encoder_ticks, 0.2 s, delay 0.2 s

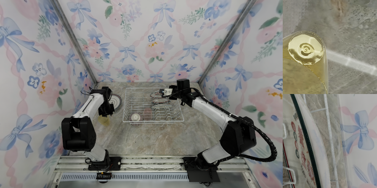R joints 20 95 74 -16 -4 -69, 454 -130 206, 72 33 -61, 67 -15 72, 5. L joints 0 96 76 -71 -3 -19, 292 320 113, -3 6 -100, 34 -94 -7, 27. Camera -49 75 796, 62 0 -78, 0 -100 0
2275,3126,2891,1866,2006,1263,5,2053,3141,2915,1236,2008,1827,27

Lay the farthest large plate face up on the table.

2256,3078,3045,1770,1988,1361,0,1825,3040,2915,1303,1924,1975,28
